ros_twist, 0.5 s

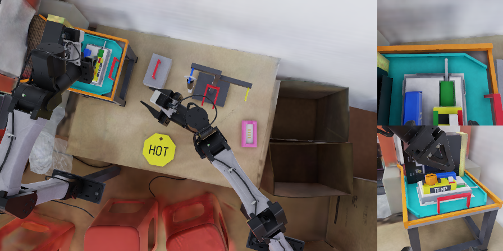R 385 180 258, 25 96 -10, 97 -25 0, 44. L 450 393 253, 68 1 -74, 1 -100 0, 41. Camera 290 26 1010, 6 2 -100, 28 -96 0

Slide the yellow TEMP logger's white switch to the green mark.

right_twist: {linear: {x: 0.000, y: 0.000, z: 0.000}, angular: {x: 0.00, y: 0.00, z: 0.00}}
right_gripper: {position: 0.044}
left_twist: {linear: {x: 0.004, y: 0.000, z: -0.016}, angular: {x: 0.00, y: 0.04, z: 0.00}}
left_gripper: {position: 0.042}
